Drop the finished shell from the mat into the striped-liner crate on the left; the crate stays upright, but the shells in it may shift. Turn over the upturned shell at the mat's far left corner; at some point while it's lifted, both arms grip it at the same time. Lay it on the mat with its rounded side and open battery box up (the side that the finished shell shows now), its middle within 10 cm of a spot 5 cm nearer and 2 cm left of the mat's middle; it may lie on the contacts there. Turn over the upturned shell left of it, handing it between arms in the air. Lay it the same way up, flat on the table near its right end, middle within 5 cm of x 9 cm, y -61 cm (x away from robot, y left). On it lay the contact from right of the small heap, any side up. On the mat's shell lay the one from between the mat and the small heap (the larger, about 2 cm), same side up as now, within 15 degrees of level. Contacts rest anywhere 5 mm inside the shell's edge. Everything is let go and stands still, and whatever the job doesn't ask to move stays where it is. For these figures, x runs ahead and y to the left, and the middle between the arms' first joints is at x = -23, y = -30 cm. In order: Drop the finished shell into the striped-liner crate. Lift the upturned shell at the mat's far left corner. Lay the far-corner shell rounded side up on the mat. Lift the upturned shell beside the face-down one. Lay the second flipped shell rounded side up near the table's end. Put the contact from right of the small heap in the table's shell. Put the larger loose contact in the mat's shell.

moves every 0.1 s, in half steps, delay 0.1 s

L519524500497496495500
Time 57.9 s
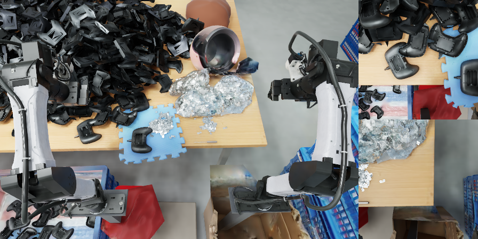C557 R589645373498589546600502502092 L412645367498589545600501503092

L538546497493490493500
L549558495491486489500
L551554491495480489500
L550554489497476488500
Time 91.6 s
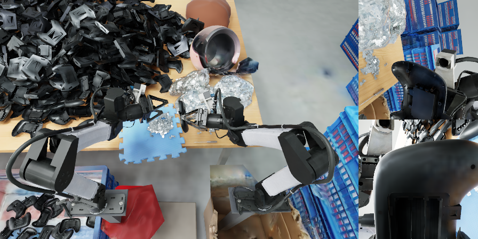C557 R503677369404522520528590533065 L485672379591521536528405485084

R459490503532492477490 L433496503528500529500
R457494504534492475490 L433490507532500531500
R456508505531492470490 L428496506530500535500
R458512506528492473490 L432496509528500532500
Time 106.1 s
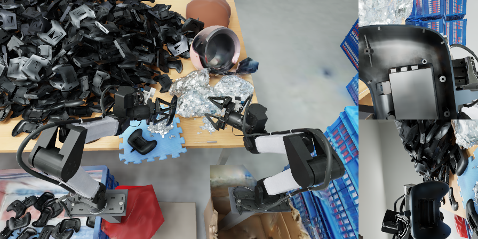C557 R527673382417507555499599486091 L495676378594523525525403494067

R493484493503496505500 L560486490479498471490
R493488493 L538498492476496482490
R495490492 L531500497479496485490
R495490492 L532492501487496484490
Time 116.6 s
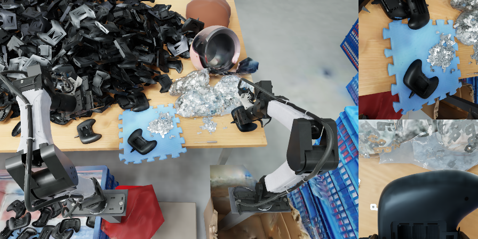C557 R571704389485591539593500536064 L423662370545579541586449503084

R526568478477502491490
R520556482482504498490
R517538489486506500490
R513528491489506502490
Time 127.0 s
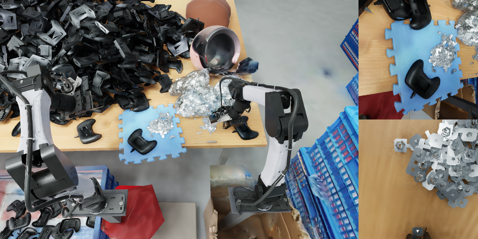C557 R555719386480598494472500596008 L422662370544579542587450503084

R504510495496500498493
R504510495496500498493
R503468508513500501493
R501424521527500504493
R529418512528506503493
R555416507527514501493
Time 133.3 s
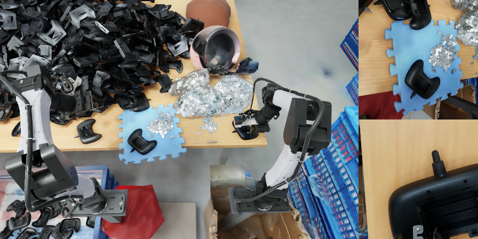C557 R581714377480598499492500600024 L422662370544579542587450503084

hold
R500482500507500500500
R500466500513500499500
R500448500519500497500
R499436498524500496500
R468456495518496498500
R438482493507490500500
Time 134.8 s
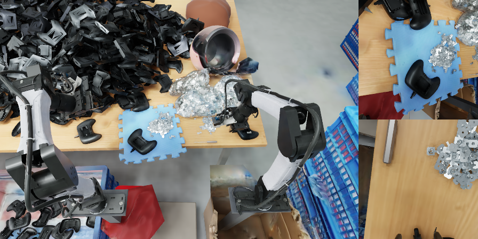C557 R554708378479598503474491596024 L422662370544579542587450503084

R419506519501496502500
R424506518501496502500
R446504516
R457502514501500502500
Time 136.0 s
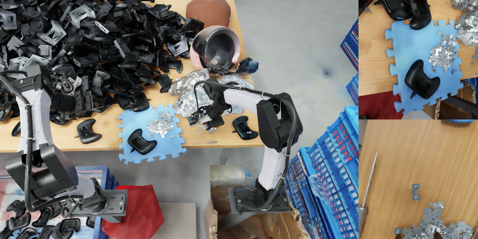C557 R531710381478597500465492593024 L422662370544579542587450503084

R483502506
R487500506
R492500505
R494500506
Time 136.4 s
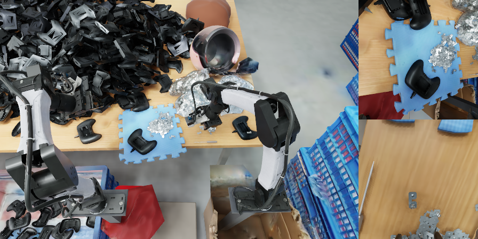C557 R528711381478597499464492593024 L422662370544579542587450503084

R496500505
R498500504
R498500504
R498500504
R498500504
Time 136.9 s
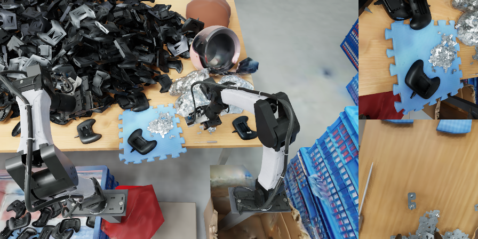C557 R528711381478597499464492593024 L422662370544579542587450503084

R498500504
R498500504
hold
hold
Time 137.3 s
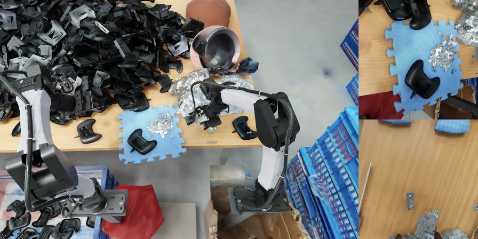C557 R528711381477597500465492593024 L422662370544579542587450503084

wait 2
R488510496497498499500
R480520491494496499500
R476524489493496497500
R481522489493498497500
R488516493493500497500
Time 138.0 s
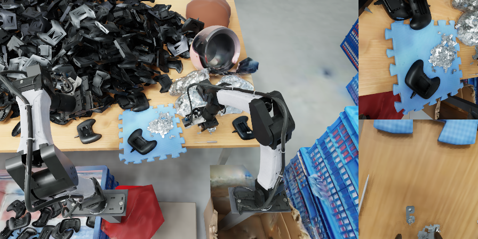C557 R525714381479598497463495593024 L422662370544579542587450503084

R497516495
R503516493493500497500
R503514491495500496500
R503516491495500496500
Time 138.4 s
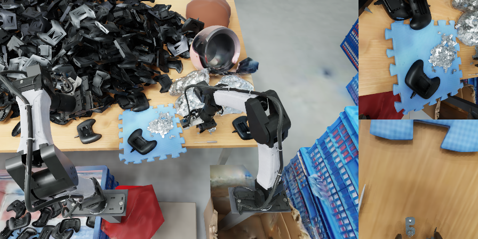C557 R524716380480598495463497593024 L422662370544579542587450503084

R503516491493500497500
R505514492
R506508494
R504502495
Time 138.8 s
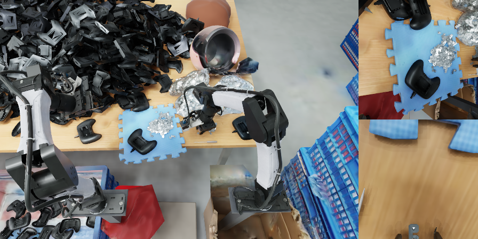C557 R524719379481598493463500593024 L422662370544579542587450503084

R502500496
R502500496
R502500496
R502500496
R502500496
hold
R502504496
R504508495497502499500
R506510491
R508512490
R508514490495502496500
R508516490495502496500
R508516490495502496476
R508512490496500498476
R508512490496500498493
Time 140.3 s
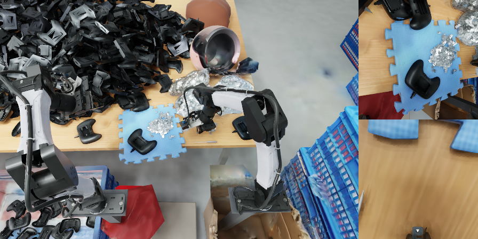C557 R524719379481598492463501593008 L422662370544579542587450503084

R508512490496500498494
R508512490496500498494
R500468500508500505494
R492426510519500511494
R465418501520510513494
R437416498520520513494
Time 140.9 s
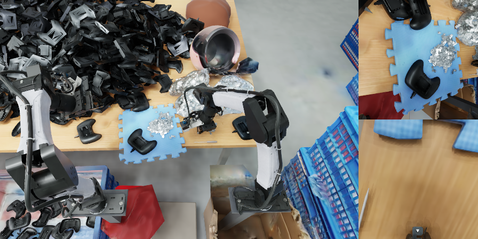C557 R524717379480598494464499593008 L422662370544579542587450503084

R431436490514522510494
R426456486506528506494
R422458491506534506494
R412458493509536506494
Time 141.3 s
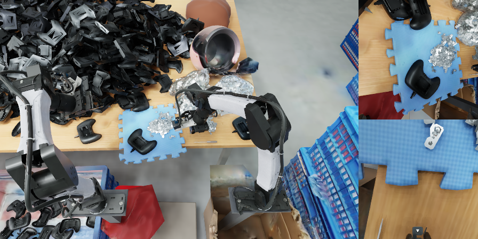C557 R514711374477597497471496596008 L422662370544579542587450503084

R438466500508530505494
R441474500507530503494
R433478500504534502494
R415480491504536502494
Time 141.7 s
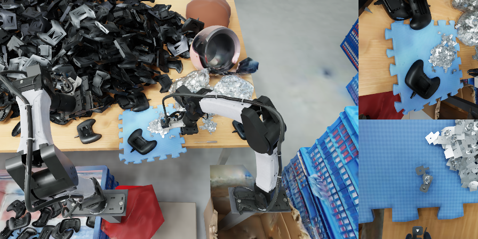C557 R503709371475597501484495599008 L422662370544579542587450503084

R437482495504528502494
R440482496503530501494
R435480495503532501494
R418480487501536502494
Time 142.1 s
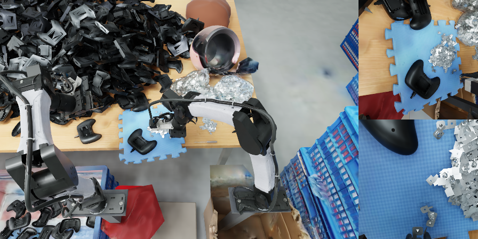C557 R492708368475597502497497600008 L422662370544579542587450503084

R441482490503528501494
R441482493504530502494
R435480492503532501494
R419478486502536503494
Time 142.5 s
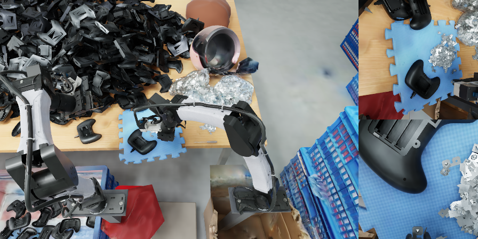C557 R482708364476597503509499600008 L422662370544579542587450503084

R440482489502528503494
R448484493504528502494
R451486498503526501494
R446488497503524501494
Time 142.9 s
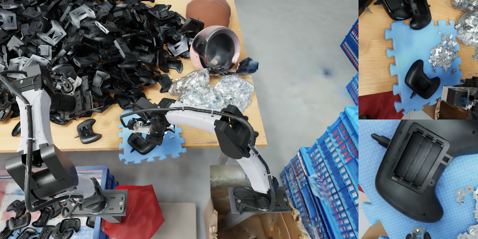C557 R472707360476597504521501598008 L422662370544579542587450503084

R451490494503522501494
R466486498506518501494
R480492506507512500494
R491498508506508498494
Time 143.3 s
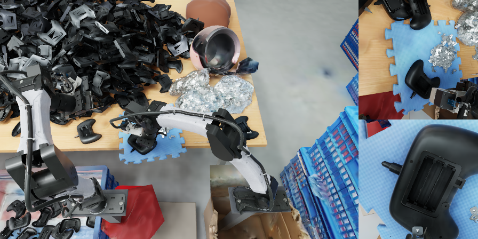C557 R466708357478597504529503596008 L422662370544579542587450503084

R495504510506506498494
R497506509505504497494
R497504509505502497494
R497506509505502497494
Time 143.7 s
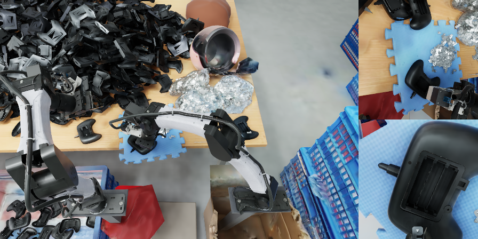C557 R466711357479598503531503595008 L422662370544579542587450503084

R495502510506502498494
R493494512507502500494
R493488512507502500494
R493488512507502500494
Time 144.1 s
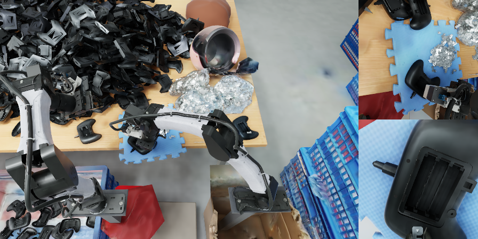C557 R466713357481598502532504595008 L422662370544579542587450503084

R492488510508502502494
R492488510508500502494
R494488509507500500494
R493488507
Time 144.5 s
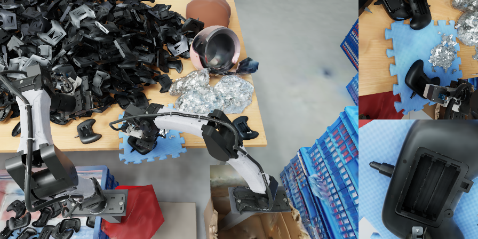C557 R466713358481598504532502595008 L422662370544579542587450503084

R495494503
hold
R502502499
hold
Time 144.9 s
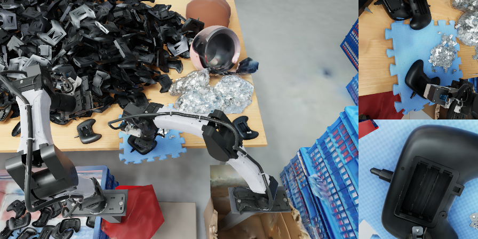C557 R465711358481598506532500595008 L422662370544579542587450503084

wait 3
R501506497
R501510497
R503510498499500498518
R503510498499500498519
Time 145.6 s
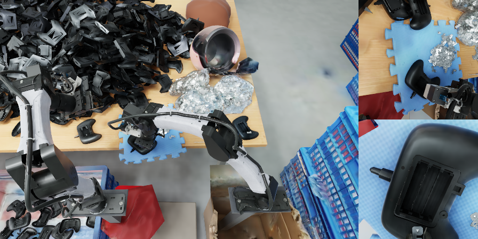C557 R465712358481598506532500595010 L422662370544579542587450503084

R502510499499500498513
R502508499
R502506499
hold
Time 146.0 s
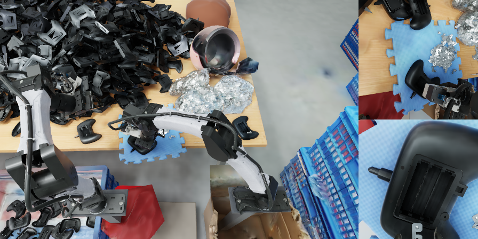C557 R465712358482598506532500595025 L422662370544579542587450503084

R502482499500500504500
R502464499503500508500
R508432495506500513535
R516396492509500518535
R520356490512500526517
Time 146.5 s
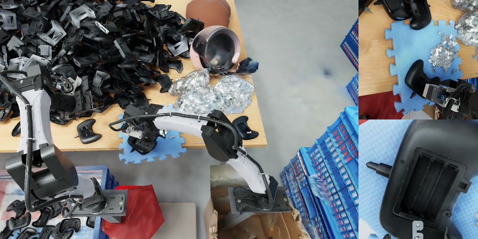C557 R467712357483598506532500595051 L422662370544579542587450503084

R520336490514500529500
R515378493511500524500
R511430495506500513500
R511474495
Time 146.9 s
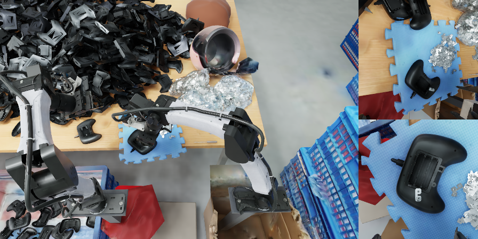C557 R468693357471595512532498595060 L422662370544579542587450503084

R508488495
R508488495
R509488496
R507484496
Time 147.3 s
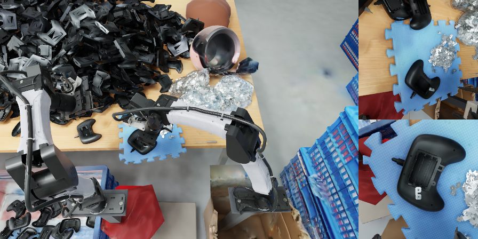C557 R469693356471595511532498595060 L422662370544579542587450503084

R503480498
R502480499
R502484499
R502494499
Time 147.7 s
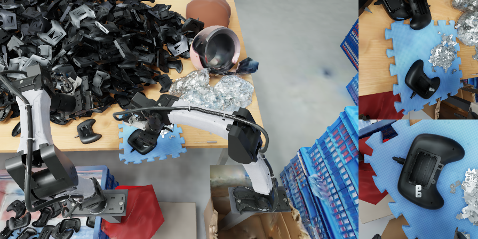C557 R469691356470595512532498595060 L422662370544579542587450503084

hold
R502504499
hold
hold
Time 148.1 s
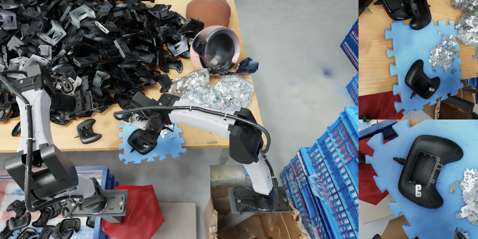C557 R470690356469594512532498595060 L422662370544579542587450503084

hold
hold
hold
hold
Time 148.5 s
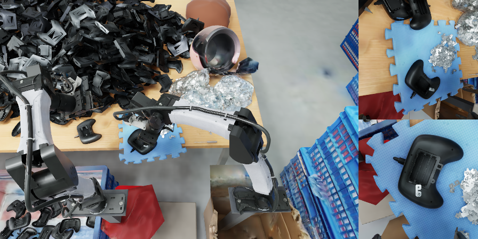C557 R470690356470594512532498595060 L422662370544579542587450503084

hold
hold
hold
hold
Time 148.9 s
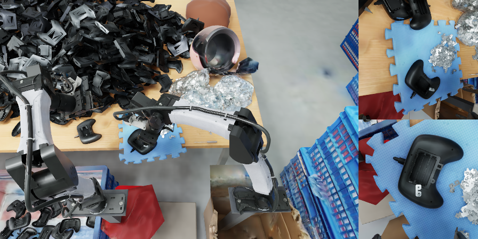C557 R470690356470594512532498595060 L422662370544579542587450503084

hold
hold
hold
hold
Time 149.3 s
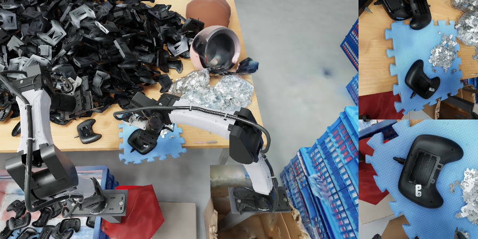C557 R470690356470594512532498595060 L422662370544579542587450503084

done
